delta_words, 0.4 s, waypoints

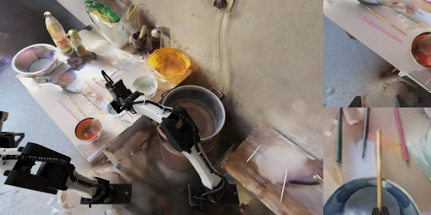R -215 803 512, -48 76 44, 69 1 73, 3. L -512 625 256, 5 71 70, 100 1 -8, 34. Camera 877, 2 86 52, 100 -2 0

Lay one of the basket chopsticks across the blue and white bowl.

R up 7 near 1 tipaway 1 open 29 L right 0 tipaway 0 open 1
